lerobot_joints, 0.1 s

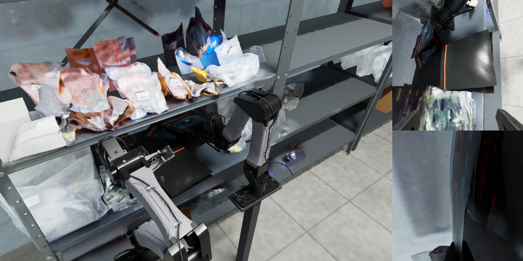R joints 9 91 20 53 -2 88, 382 -156 91, 93 19 -32, -31 -7 -95, 5. L joints 7 32 50 -75 47 91, 131 127 227, 46 -68 -58, -83 -10 -54, 84. Camera -467 357 856, 66 -43 -61, -55 -84 0
{"right_j1.pos": 9.5, "right_j2.pos": 90.7, "right_j3.pos": 19.8, "right_j4.pos": 52.9, "right_j5.pos": -1.6, "right_j6.pos": 88.0, "right_grip.pos": 5, "left_j1.pos": 7.0, "left_j2.pos": 32.0, "left_j3.pos": 49.7, "left_j4.pos": -74.6, "left_j5.pos": 47.1, "left_j6.pos": 91.0, "left_grip.pos": 91}

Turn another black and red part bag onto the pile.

{"right_j1.pos": 11.3, "right_j2.pos": 84.3, "right_j3.pos": 20.0, "right_j4.pos": 46.1, "right_j5.pos": -1.8, "right_j6.pos": 87.0, "right_grip.pos": 0, "left_j1.pos": 7.0, "left_j2.pos": 32.0, "left_j3.pos": 49.7, "left_j4.pos": -74.6, "left_j5.pos": 47.1, "left_j6.pos": 91.0, "left_grip.pos": 92}
